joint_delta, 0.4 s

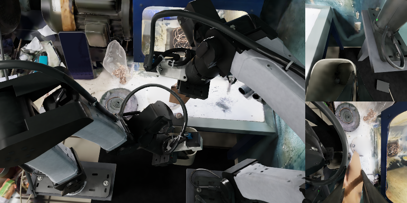R joints 31 73 65 -64 -4 -53, 223 -62 176, 23 23 -95, 97 -12 20, 22. L joints -57 93 17 26 31 23, 92 -86 7, -11 -75 -65, -99 7 9, 4. Camera -85 -8 680, 46 3 -89, 7 -100 0

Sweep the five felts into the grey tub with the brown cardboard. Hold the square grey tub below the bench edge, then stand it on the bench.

R509558513504531521478 L509505475503476504496
